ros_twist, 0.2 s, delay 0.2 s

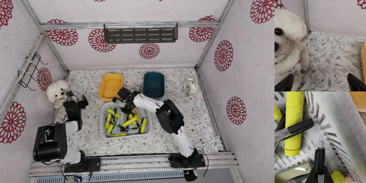R 334 57 39, 14 27 -95, 89 -45 0, 12. L 395 383 130, 91 27 -30, 29 -96 1, 92. Camera -113 1 951, 55 -3 -83, -4 -100 1

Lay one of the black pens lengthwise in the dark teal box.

right_twist: {linear: {x: -0.040, y: -0.040, z: 0.053}, angular: {x: -0.08, y: 0.11, z: -0.08}}
right_gripper: {position: 0.000}
left_twist: {linear: {x: 0.000, y: 0.000, z: 0.000}, angular: {x: 0.00, y: 0.00, z: 0.00}}
left_gripper: {position: 0.092}
